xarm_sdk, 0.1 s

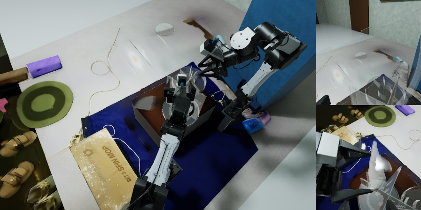R 152 -26 493, 58 54 -61, 69 -72 3, 43. L 208 26 403, 71 -71 -4, -71 -71 -1, 84. Camera -99 420 1023, 39 -34 -86, -66 -75 0
right.set_servo_cartesian([152.4, -26.5, 493.0, 177.2, -52.3, 46.2])
right.set_gripper_position(390)
left.set_servo_cartesian([207.7, 26.0, 402.9, -169.4, -87.9, -55.6])
left.set_gripper_position(753)

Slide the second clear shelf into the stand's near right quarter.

right.set_servo_cartesian([153.3, -23.8, 494.1, 178.3, -52.5, 45.1])
right.set_gripper_position(384)
left.set_servo_cartesian([202.1, 28.7, 434.3, 16.3, -85.4, 117.5])
left.set_gripper_position(706)
